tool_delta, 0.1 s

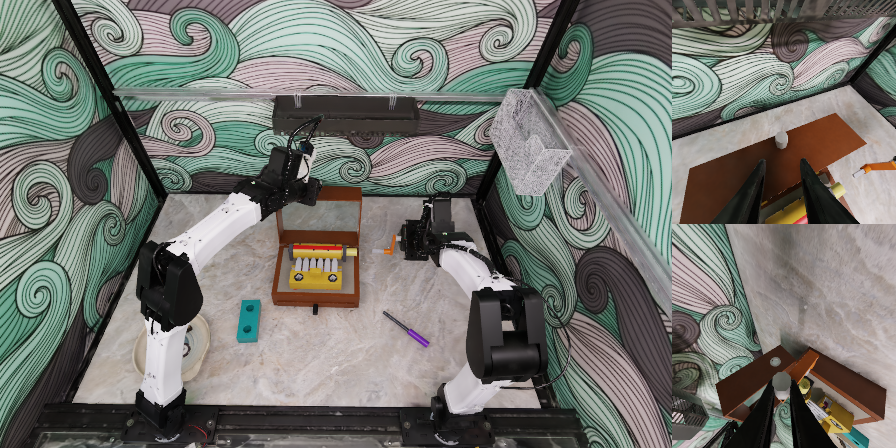R 185 741 595, -29 71 64, -4 66 -75, 15. L -57 639 692, 37 56 74, 91 -7 -40, 38. Camera 900, 1 75 66, 100 -1 0

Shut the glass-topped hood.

R487504505498498499485 L500500500500500500501
